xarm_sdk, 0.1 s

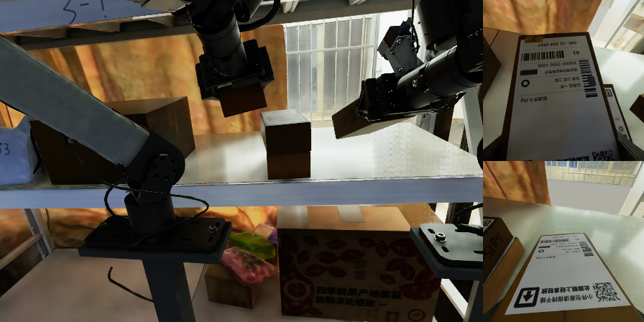R 249 -130 124, 85 31 -43, 33 -94 -2, 82. L 232 132 177, 81 2 -59, 15 -97 18, 83. Camera -312 21 236, 91 20 -35, 18 -98 -9
right.set_servo_cartesian([249.1, -130.3, 123.6, -177.7, -64.3, 17.5])
right.set_gripper_position(753)
left.set_servo_cartesian([232.3, 131.6, 176.5, 163.2, -52.1, 22.1])
left.set_gripper_position(767)

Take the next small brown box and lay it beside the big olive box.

right.set_servo_cartesian([254.7, -128.2, 150.1, -179.0, -68.4, 18.7])
right.set_gripper_position(375)
left.set_servo_cartesian([227.4, 157.4, 178.4, 156.4, -53.6, 26.0])
left.set_gripper_position(392)
